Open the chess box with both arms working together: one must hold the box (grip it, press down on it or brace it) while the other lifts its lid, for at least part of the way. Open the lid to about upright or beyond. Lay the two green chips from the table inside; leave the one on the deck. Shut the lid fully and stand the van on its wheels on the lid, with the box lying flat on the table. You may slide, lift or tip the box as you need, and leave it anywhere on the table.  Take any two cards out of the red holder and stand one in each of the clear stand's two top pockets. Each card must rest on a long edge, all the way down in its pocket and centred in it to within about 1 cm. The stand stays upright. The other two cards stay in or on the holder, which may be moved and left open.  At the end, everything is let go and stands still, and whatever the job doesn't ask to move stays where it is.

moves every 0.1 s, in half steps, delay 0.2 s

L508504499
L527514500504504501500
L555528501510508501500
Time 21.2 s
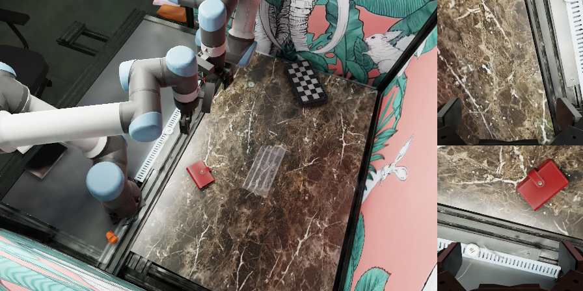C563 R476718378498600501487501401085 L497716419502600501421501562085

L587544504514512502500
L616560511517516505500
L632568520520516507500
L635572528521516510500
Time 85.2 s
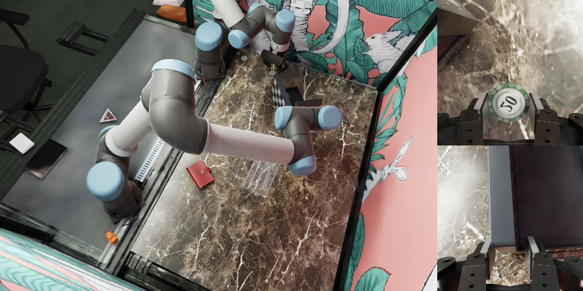C563 R577762404488588545598504518028 L565774482500600500414500551036

L581500444500410500490
L580504445500412500490
L576506450500418500490
L568508456500428500490
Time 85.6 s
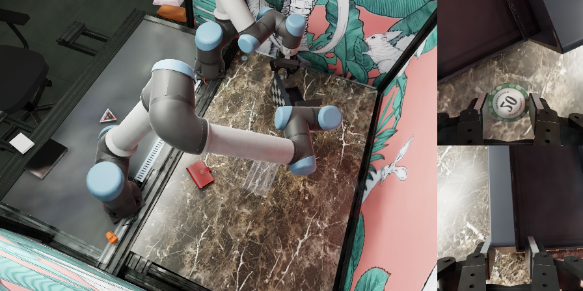C563 R577762404488588545598504518028 L574773476500600500401500517036

L557508465500440500490
L542508473500456500490
L529506483500470500490
L516504490500482500490
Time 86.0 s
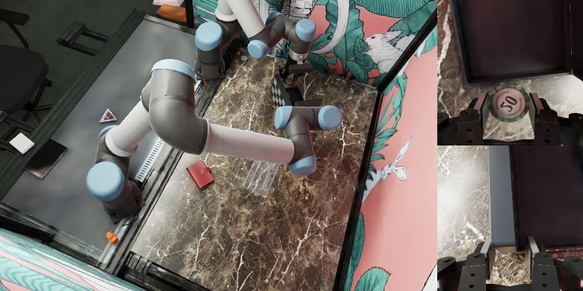C563 R577762404488588545598504518028 L582774470500600500401500486036

L510502495500490500490
L504500498
hold
hold
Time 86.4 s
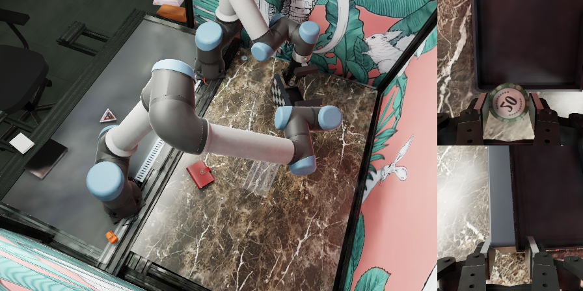C563 R577762404488588545598504518028 L585775468500600500403500476036

hold
hold
L499504489
L501506477
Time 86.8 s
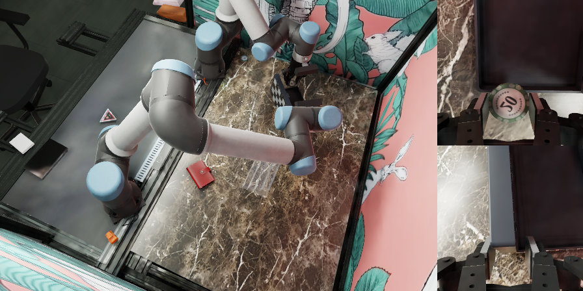C563 R577762404488588545598504518028 L585775468500600500403500476036

L502508464
L503510457
L502510452
L504512450
L502512449
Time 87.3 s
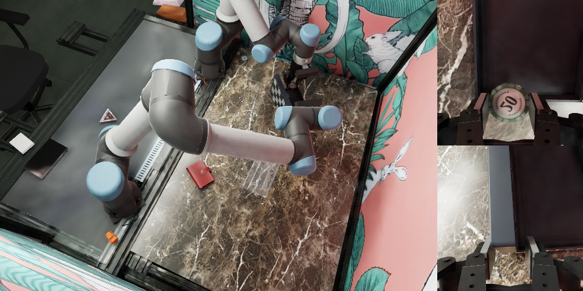C563 R577762404488588545598504518028 L585775465500600500403500475036

L502512452
L501514453
L503516454
L504520453
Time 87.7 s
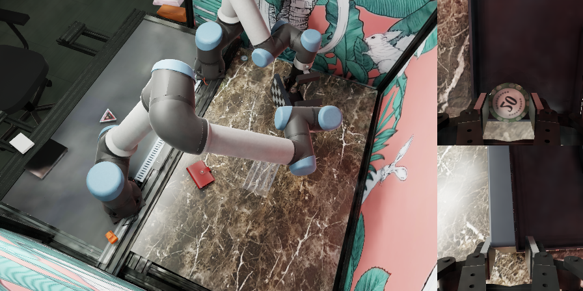C563 R577762404488588545598504518028 L586777460500600500403500475036

L505522454
L507522453
L507524453
L507524453
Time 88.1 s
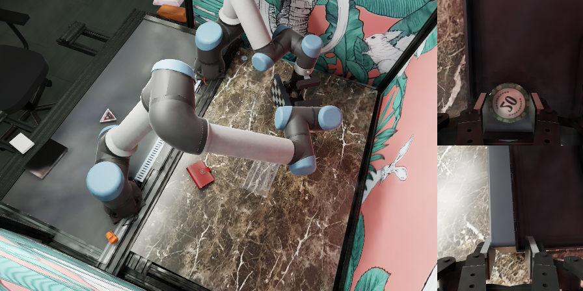C563 R577762404488588545598504518028 L586779455500600500403500475036

L504522459
L502524467
L500526479
L499520486500502500514
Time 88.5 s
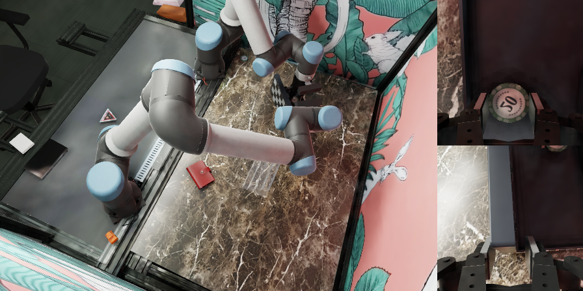C563 R577762404488588545598504518028 L587782450500600500403500475036

L499514492500502500512
L497508495500502500512
L497506497500502500512
L497504497500502500507
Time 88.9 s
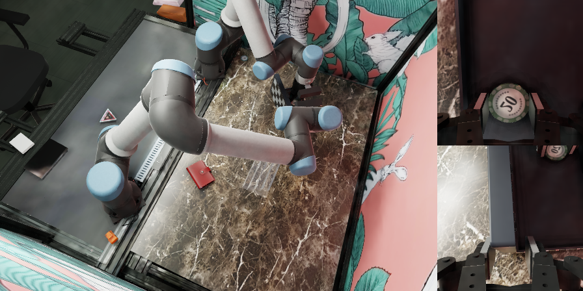C563 R577762404488588545598504518028 L588784448500600500403500475038

L496504499
L497502500
L496502502
hold
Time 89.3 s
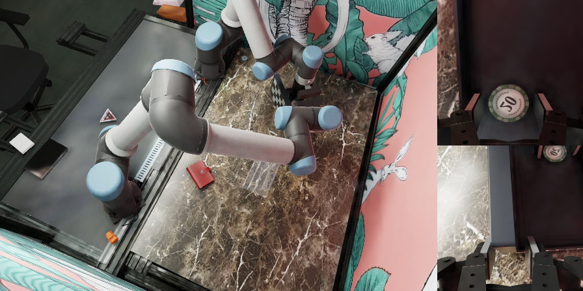C563 R577762404488588545598504518028 L588784447500600500403500476048

hold
hold
hold
L500488506
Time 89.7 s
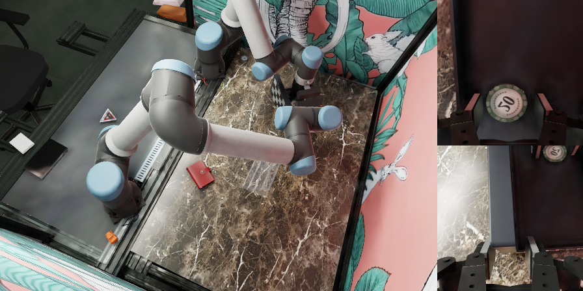C563 R577762404488588545598504518028 L587785447500600500403500476048

L498478511
L497468519
L496460523
L496458526
L495456527
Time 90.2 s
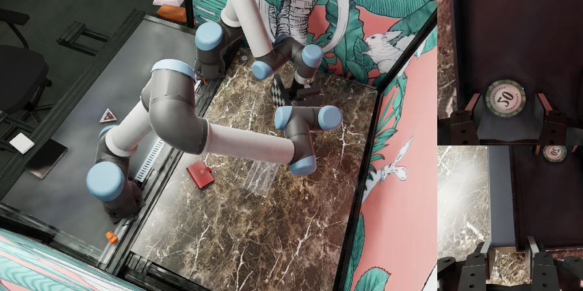C563 R577762404488588545598504518028 L587783448500600500403500477048

L497462524
L496470529
L497476534
L496480541
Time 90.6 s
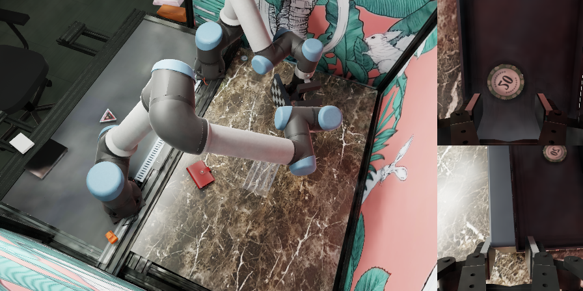C563 R577762404488588545598504518028 L586778451500600500403500477048

L496482547
L496484550
L496484550
L496484547
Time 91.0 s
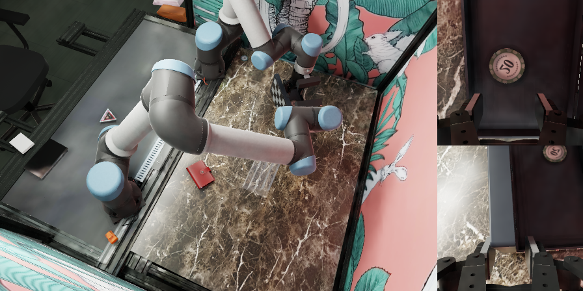C563 R577762404488588545598504518028 L586776455500600500403500477048

L496486544
L498488536
L497492534
L496494531
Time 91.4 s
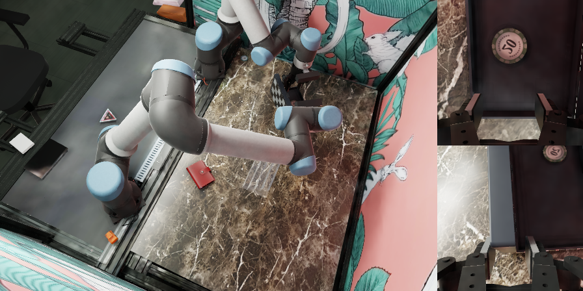C563 R577762404488588545598504518028 L585775461500600500403500477048

L495496530
L495496530
L495496527
L495496527
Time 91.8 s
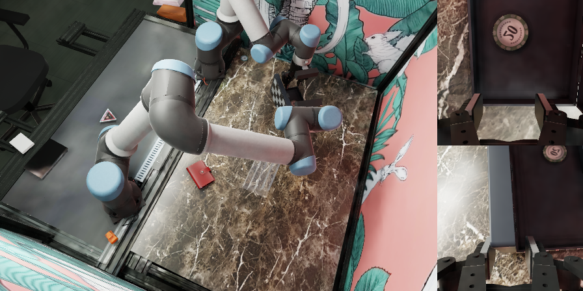C563 R577762404488588545598504518028 L584774464500600500403500477048

L495498524
L496498523
L497498521
L497498519
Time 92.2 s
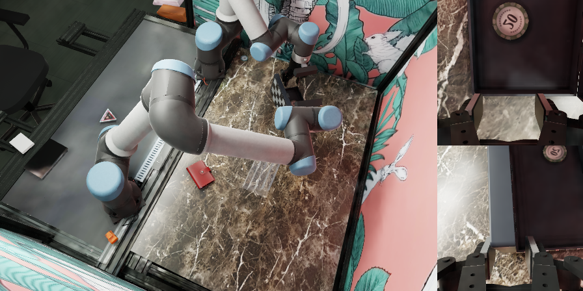C563 R577762404488588545598504518028 L584774467500600500403500477048

L498498517
L500496516
L499496513
L499496513
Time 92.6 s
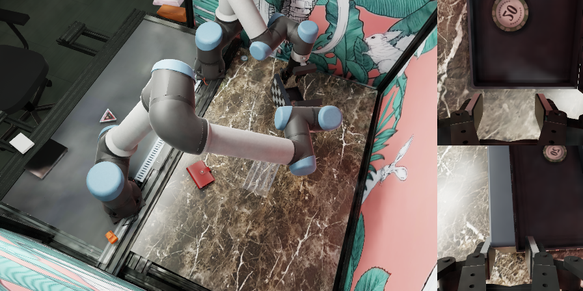C563 R577762404488588545598504518028 L583774469500600500403500477048

L499498513
L499498513
L498498511
L499498510
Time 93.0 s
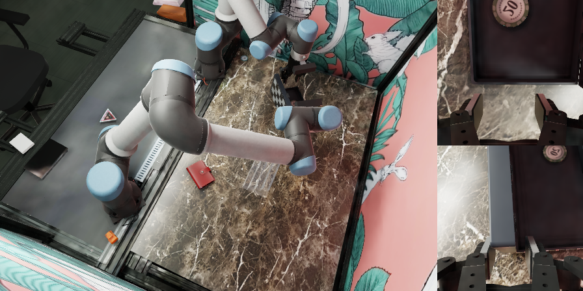C563 R577762404488588545598504518028 L583774470500600500403500477048

L499498510
L499498510
L501496511
L501496511
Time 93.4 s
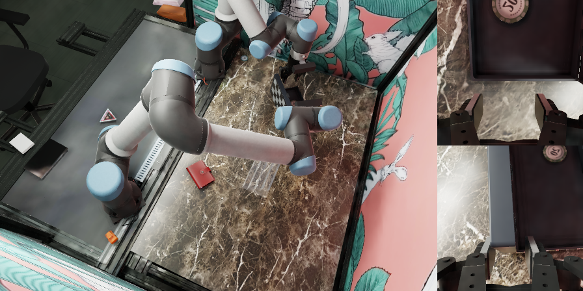C563 R577762404488588545598504518028 L583774471500600500403500477048

L501496511
L499498510
L499498507
L500498506
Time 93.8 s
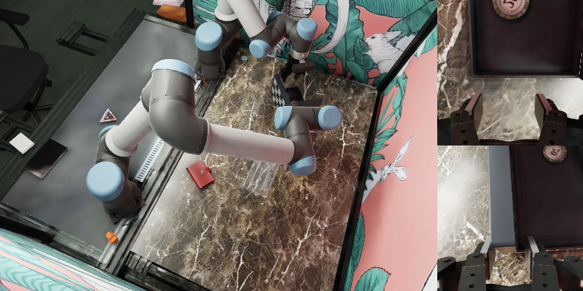C563 R577762404488588545598504518028 L582774472500600500403500477048

L502498504
L502498504
L500498503
hold
hold
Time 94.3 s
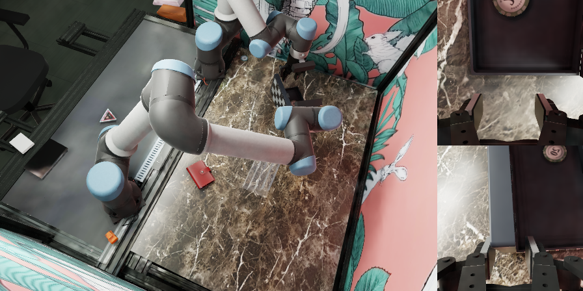C563 R577762404488588545598504518028 L582774473500600500403500477048

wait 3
L496498505500496500500
L483496522502486501500
L466492548502472504500
L443490577503454505500
L416488605503436508500
L391492628505420510500
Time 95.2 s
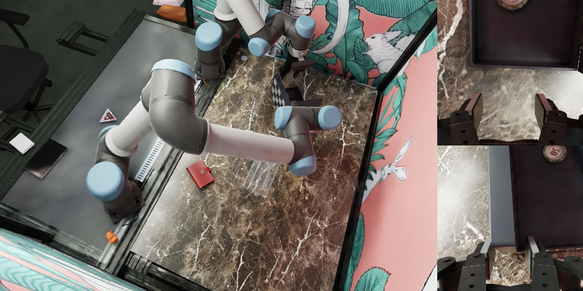C563 R577762404488588545598504518028 L581773475500600500404500471048

L369496640506408511500
L352506647508398512500
L340514647511392512500
L336524638511392512500
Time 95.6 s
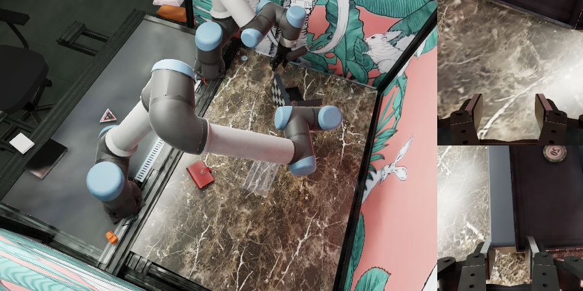C563 R577762404488588545598504518028 L569772490496600501417497444048

L337532626511394512500
L346538609512402511500
L361540591511412509500
L386538570509426508500
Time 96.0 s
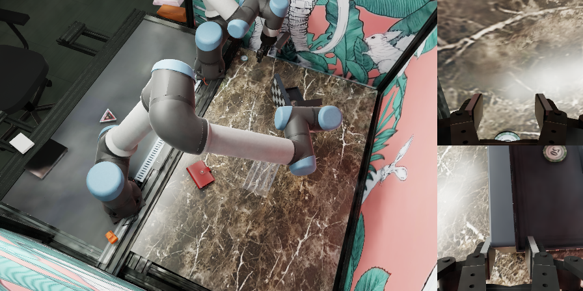C563 R577762404488588545598504518028 L550774507490599502450497413048

L414530550508446507500
L444522531505464504500
L467512516503480503500
L482508508502490501500
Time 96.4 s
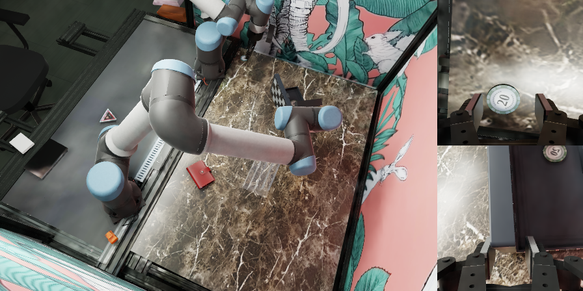C563 R577762404488588545598504518028 L535778516486599502480499402048

L492504503
L496502502
hold
hold
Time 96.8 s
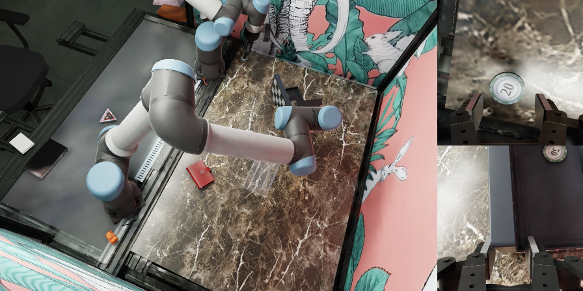C563 R577762404488588545598504518028 L532779517485599502486500401048

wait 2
L500504500
L499510502
L499514502
L499516502
L499516502
L499516502
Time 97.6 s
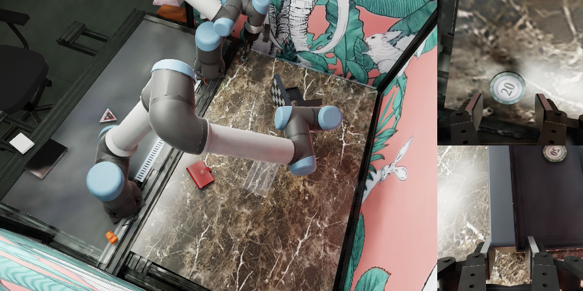C563 R577762404488588545598504518028 L532780518485599502487500401048

L499514502500500497500
L499512502
L499512502
L500510500
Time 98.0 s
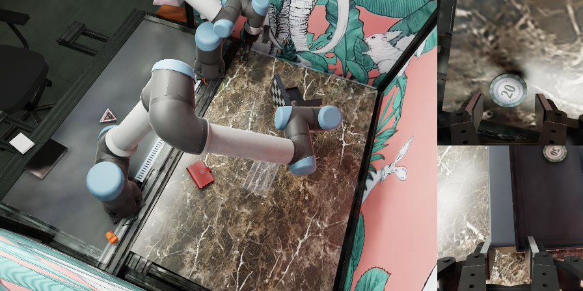C563 R577762404488588545598504518028 L531782518485599502487500401048

L500510500
L502508501
L502508501
L502508501
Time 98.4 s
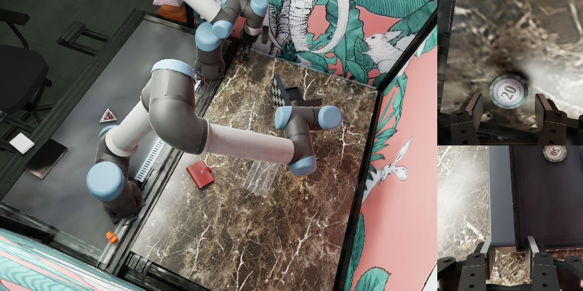C563 R577762404488588545598504518028 L531783518486599502487500401048

L502508501
L500510500
L500508500
L500508500
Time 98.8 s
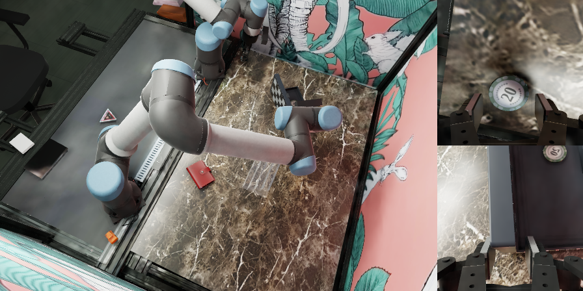C563 R577762404488588545598504518028 L531784518486599502487500401048

L502508501
L503508500
L503506500
L503504500
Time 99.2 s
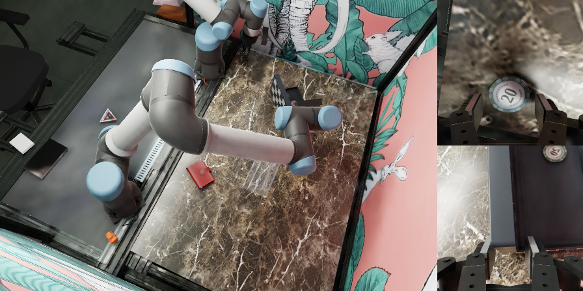C563 R577762404488588545598504518028 L531785518486599502487500401048

hold
hold
hold
hold
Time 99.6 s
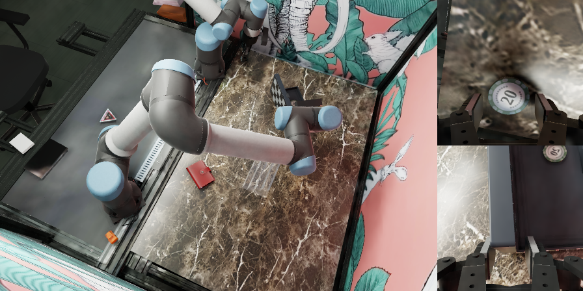C563 R577762404488588545598504518028 L531786518486599502487500401048

hold
hold
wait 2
L500500500500500500489
L500500500500500500489
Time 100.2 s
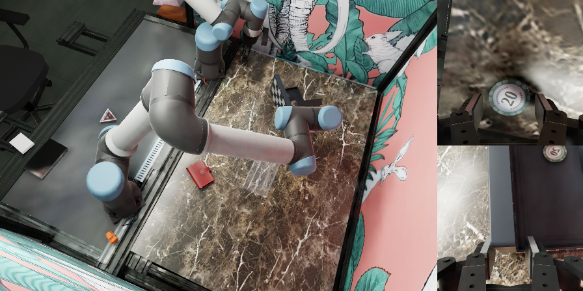C563 R577762404488588545598504518028 L531786518486599502487500401048

L500500500500500500489
hold
hold
hold
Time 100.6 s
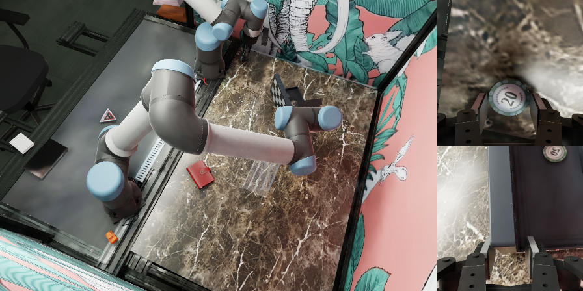C563 R577762404488588545598504518028 L531786518486599502487500401038

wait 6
L500498500
L500494500
L503484497
L507472495
L512462492
L516456490
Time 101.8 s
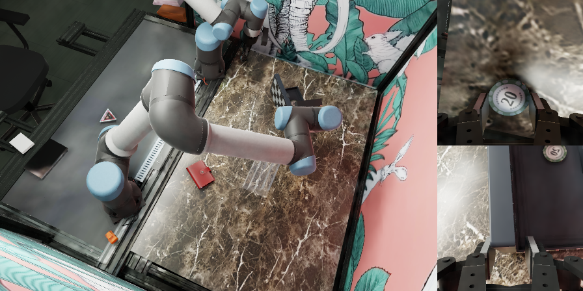C563 R577762404488588545598504518028 L531785518486599502487500401037

L518452489
L518450489
L519448487
L516458490
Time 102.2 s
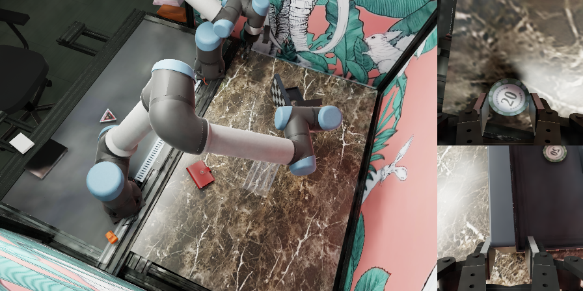C563 R577762404488588545598504518028 L532781517485599503487501401037

L512468492
L508478494
L507486495
L505490497
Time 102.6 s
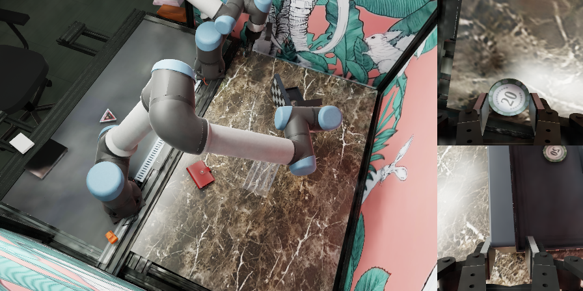C563 R577762404488588545598504518028 L534777516485599503487501401037

L505494497
L504494498
L503496497
hold
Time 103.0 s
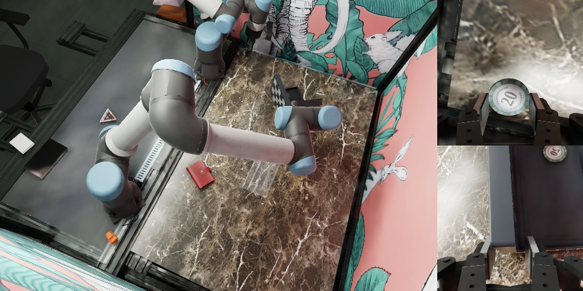C563 R577762404488588545598504518028 L534775516486599502487501401037

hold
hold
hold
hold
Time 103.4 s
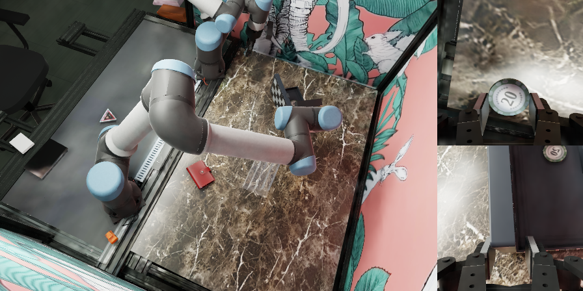C563 R577762404488588545598504518028 L535775516486599502487500401037

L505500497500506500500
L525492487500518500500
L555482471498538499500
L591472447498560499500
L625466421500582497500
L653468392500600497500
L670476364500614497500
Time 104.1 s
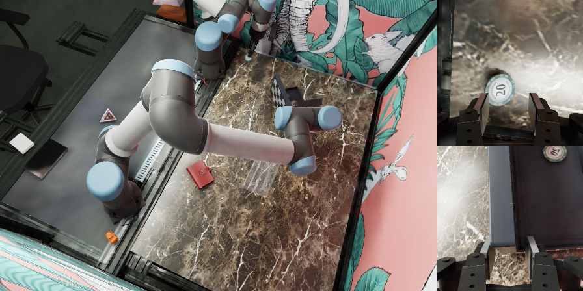C563 R577762404488588545598504518028 L540773513487599503474500404037

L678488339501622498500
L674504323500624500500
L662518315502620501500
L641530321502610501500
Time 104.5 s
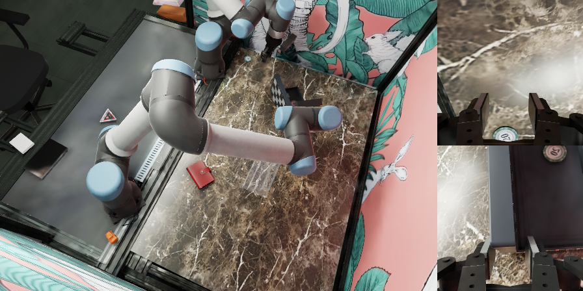C563 R577762404488588545598504518028 L559769498490599508435500424037

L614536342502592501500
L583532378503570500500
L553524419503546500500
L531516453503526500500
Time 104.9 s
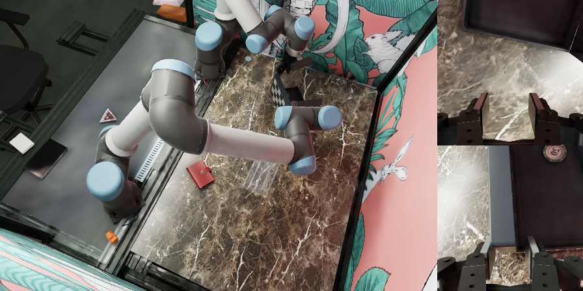C563 R577762404488588545598504518028 L577772477495599512408500461037

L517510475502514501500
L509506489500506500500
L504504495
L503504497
